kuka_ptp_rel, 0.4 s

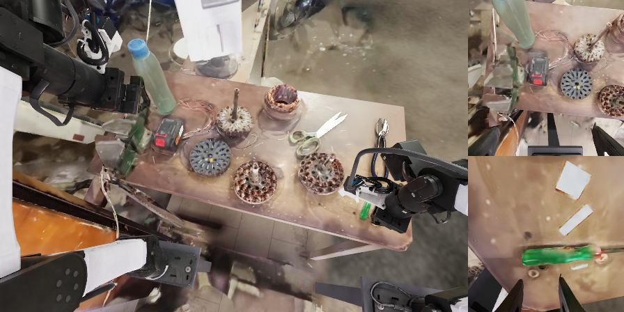R joints 21 84 44 -51 0 -44, 200 -232 33, 0 0 -100, 91 -41 0, 34. L joints 13 78 99 -85 7 12, 274 354 309, 45 -1 -89, 0 -100 1, 92. Camera 20 70 647, 43 13 -89, 16 -98 -6

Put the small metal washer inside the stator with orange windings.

R: PTP_REL {A1 0.05, A2 1.36, A3 -1.39, A4 2.71, A5 0.00, A6 0.05}
